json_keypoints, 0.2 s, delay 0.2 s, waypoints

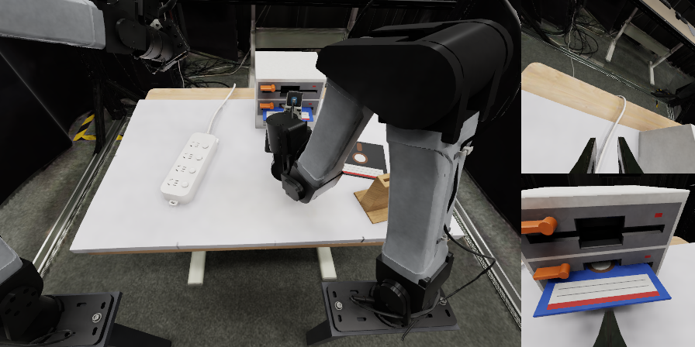R 403 -154 72, 96 -18 -21, -18 -98 0, 0. L 532 121 195, 86 -9 -51, 18 -87 46, 21. Camera -70 -50 465, 63 -5 -78, -5 -100 2
{"right": {"points": [287.9, -132.9, 97.4, 405.1, -144.2, 72.1, 401.5, -163.8, 72.1]}, "left": {"points": [429.6, 132.4, 255.6, 536.1, 103.5, 204.2, 528.6, 139.4, 185.1]}}

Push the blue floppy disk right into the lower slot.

{"right": {"points": [297.0, -134.0, 96.9, 414.1, -146.3, 71.3, 410.3, -166.0, 71.5]}, "left": {"points": [428.1, 130.3, 255.0, 534.8, 100.3, 204.2, 527.3, 137.3, 184.5]}}
